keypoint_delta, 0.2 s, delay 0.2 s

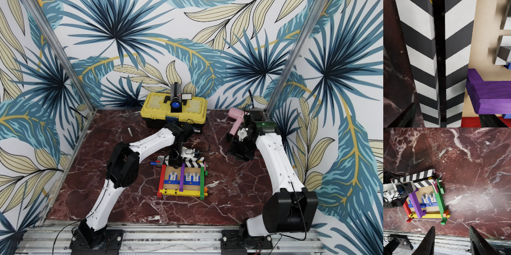R 184 693 396, -30 94 16, 91 33 -27, 40. L -62 859 459, -1 100 0, -5 0 -100, 75. Camera 898, 1 79 62, 100 -2 0

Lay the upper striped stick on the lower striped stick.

R500500500496498501504501499 L500513501501500496501499505
